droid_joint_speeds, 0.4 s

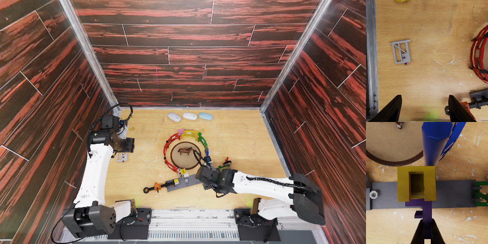R joints 66 78 45 -39 22 48, 164 -84 85, 44 10 -89, 24 -97 2, 10. L joints 7 71 75 -71 3 6, 264 330 235, 38 0 -93, 0 -100 0, 59. Camera -114 51 911, 62 0 -78, 0 -100 0

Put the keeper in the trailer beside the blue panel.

[0.00, 0.01, 0.00, 0.01, 0.00, -0.01, 1.00, 0.00, 0.00, 0.00, 0.00, 0.00, 0.00, 0.37]
